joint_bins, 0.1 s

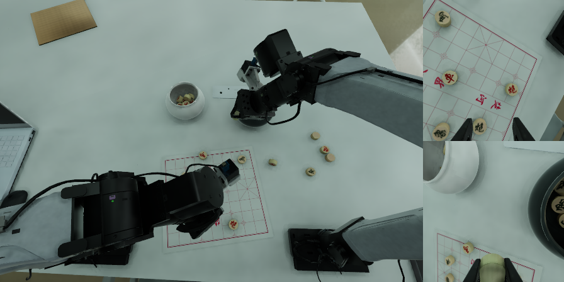R joints 28 100 75 -42 -19 20, 332 -69 124, 17 47 -87, 23 -87 -43, 25. L joints -72 76 51 -35 4 -22, 87 -5 123, 9 -50 -86, -79 -56 24, 42. Camera 58 -3 561, 40 1 -92, 2 -100 -1

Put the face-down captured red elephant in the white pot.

133 136 138 128 133 122 37 125 130 126 128 126 139 113
